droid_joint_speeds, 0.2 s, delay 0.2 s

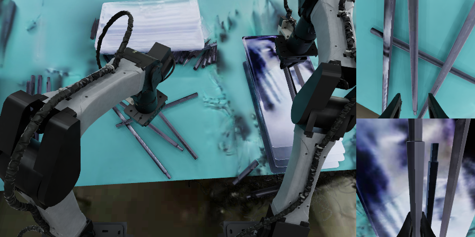R joints -11 138 135 -84 1 -15, 467 -326 105, 5 -3 -100, 7 -100 4, 12. L joints -28 107 79 -60 -3 -80, 312 76 67, 4 3 -100, 79 -61 1, 38. Camera 3 -1 709, 43 -1 -90, 0 -100 1

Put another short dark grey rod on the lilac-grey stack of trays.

[0.01, -0.07, -0.26, 0.20, 0.01, 0.02, 1.00, 0.00, 0.00, 0.00, 0.00, 0.00, 0.00, 0.60]
